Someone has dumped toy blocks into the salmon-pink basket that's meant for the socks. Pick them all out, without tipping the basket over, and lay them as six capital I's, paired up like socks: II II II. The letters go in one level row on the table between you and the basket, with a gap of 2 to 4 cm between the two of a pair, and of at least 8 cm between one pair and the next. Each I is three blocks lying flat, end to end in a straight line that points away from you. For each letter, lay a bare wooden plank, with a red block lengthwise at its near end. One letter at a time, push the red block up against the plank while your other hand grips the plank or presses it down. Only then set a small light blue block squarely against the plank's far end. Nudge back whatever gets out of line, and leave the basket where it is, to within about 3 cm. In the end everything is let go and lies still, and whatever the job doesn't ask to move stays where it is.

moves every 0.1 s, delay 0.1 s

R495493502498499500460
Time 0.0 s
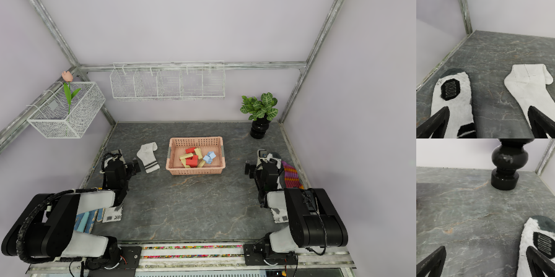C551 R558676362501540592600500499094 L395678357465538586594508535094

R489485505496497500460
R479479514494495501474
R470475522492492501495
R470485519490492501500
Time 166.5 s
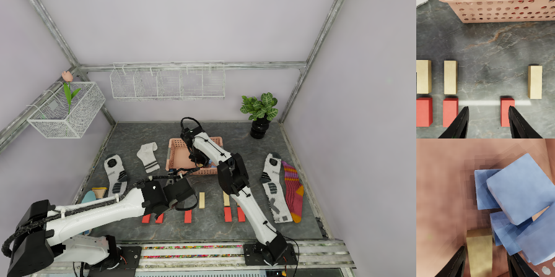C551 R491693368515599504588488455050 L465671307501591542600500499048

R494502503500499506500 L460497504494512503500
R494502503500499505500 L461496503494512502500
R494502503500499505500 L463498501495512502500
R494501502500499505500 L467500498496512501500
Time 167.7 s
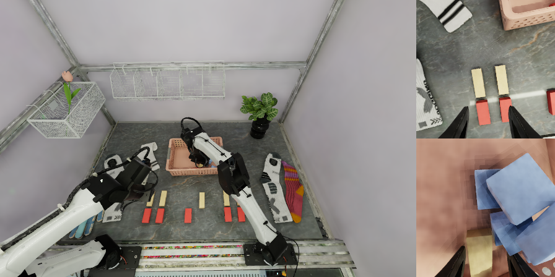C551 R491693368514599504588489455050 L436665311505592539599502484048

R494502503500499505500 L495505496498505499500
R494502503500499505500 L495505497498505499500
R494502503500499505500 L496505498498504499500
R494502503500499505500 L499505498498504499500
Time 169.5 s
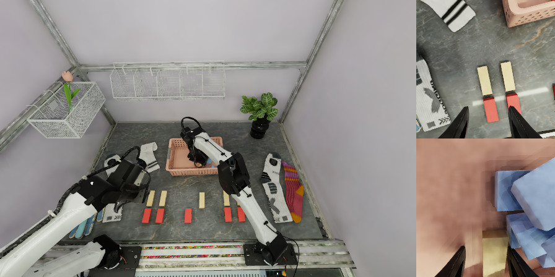C551 R487693369507600506590496456041 L432664310507592539598502479048

R506500496498500497470 L503505500
R507500496498501497478 L503505500
R507500496498501497478 L503504500
R507500496498501497478 L503504500
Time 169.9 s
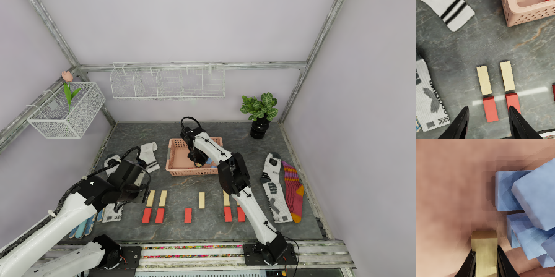C551 R487693369507600506590496456024 L432664310507592538598501479048

R505490498500501499490 L503504501
R503479500503501500490 L503504501
R500466501505500502490 L503504500
R499453503508500504490 L503504500
R497432504512500507490 L503504501
R495415505516500510490 L503504501
R496428503513500508490 L503504501
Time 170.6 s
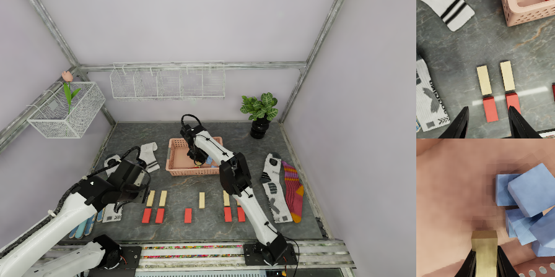C551 R486686370504599510590501456024 L432664310507592538598501479048

R494429494513499507490 L503504501
R491433486512497505490 L503504501
R486441474510494503490 L502504501
R484445466509492500490 L502503501
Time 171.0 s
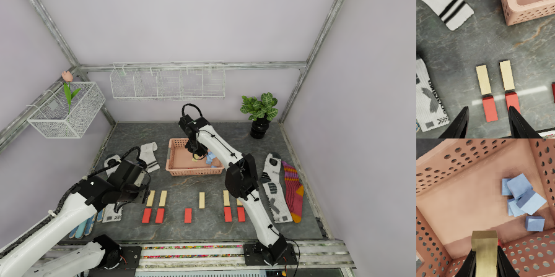C551 R484670371496598520590512458024 L432665309508592538598501478048

R486454462508492498490 L502502502
R489471460506491495490 L502501502
R492485459504491493490 L501501502
R492490460503491493490 L501500502
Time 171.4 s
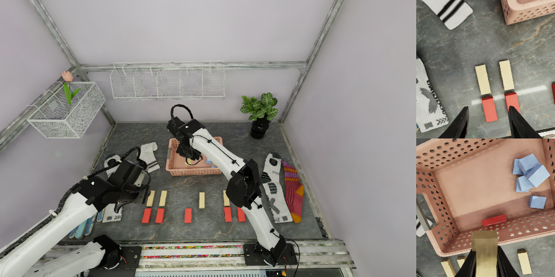C551 R476659359493597525594515469024 L432665309508592537598500478048

R495487475505494496490
R497490476506494497490
R499493475507493497490
R498496470507492497490
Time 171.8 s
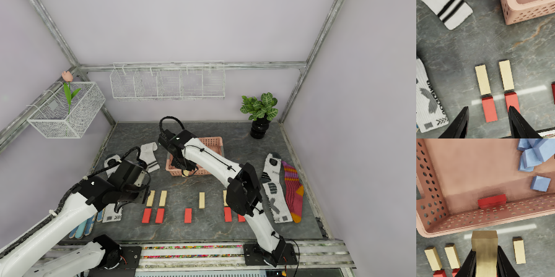C551 R473664346499598522598505479024 L432665309508592537598500478048

R495500468507490498490
R496504469508490499490
R499504475508492499490
R500504480509493501490
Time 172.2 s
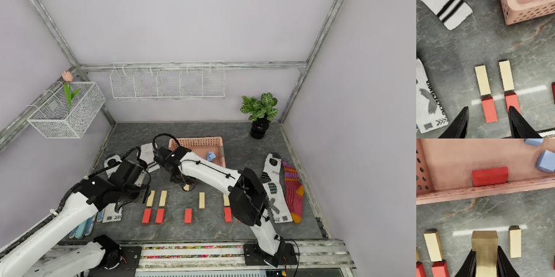C551 R473672332503598522599499489024 L432665310508592537598500478048

R499503485509494502490
R500501487508495503490
R497499494508497503490
R495497498507498504490
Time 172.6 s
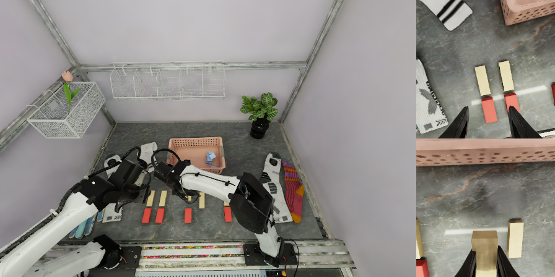C551 R474679324504597524600497496024 L432665310508592537598500478048

R495495501507499503490
R497494501506499503490
R497492501506499503490
R498490501506500502490
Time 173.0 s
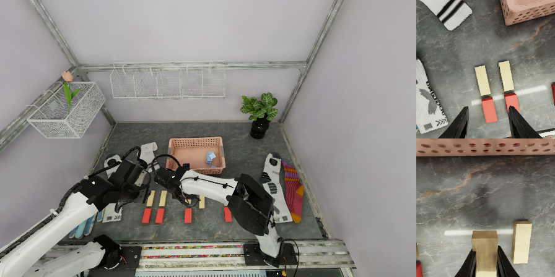C551 R473683323503597525600498498024 L432665310508592537598500478048

R498489503505500502490
R498490504505500501490
R500493504504500500490
R501494503503500499490
